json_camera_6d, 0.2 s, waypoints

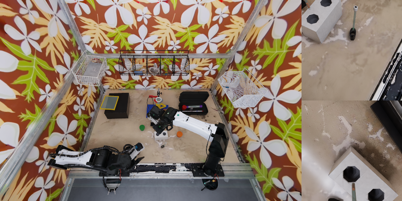R 52 194 803, -17 47 87, 67 -59 45, 7. L -62 318 694, 67 9 74, 52 66 -54, 52. Camera 896, -1 -63 -78
{"right": {"position": [0.052, 0.194, 0.803], "rotation": [-0.720, -0.658, 0.221, 0.674, -0.586, 0.450], "gripper": 0.007}, "left": {"position": [-0.062, 0.318, 0.694], "rotation": [0.535, -0.746, -0.397, 0.516, 0.661, -0.545], "gripper": 0.052}}

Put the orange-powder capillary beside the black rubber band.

{"right": {"position": [0.070, 0.238, 0.776], "rotation": [-0.593, -0.761, 0.264, 0.794, -0.498, 0.348], "gripper": 0.004}, "left": {"position": [-0.062, 0.318, 0.694], "rotation": [0.535, -0.746, -0.397, 0.516, 0.661, -0.545], "gripper": 0.052}}
